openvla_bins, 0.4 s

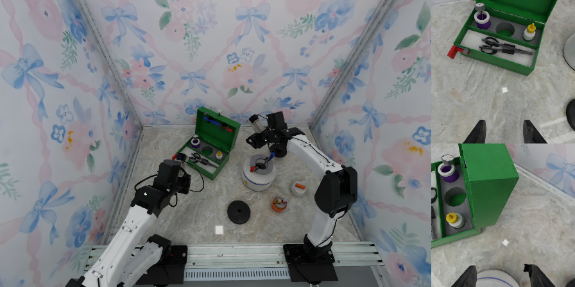R 182 -26 902, -46 3 89, 77 -49 42, 54. L -130 140 749, 19 -8 98, 97 19 -18, 39. Camera 902, 1 -61 -79

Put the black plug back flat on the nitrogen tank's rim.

212 131 149 122 164 162 149 128 128 128 128 128 128 109
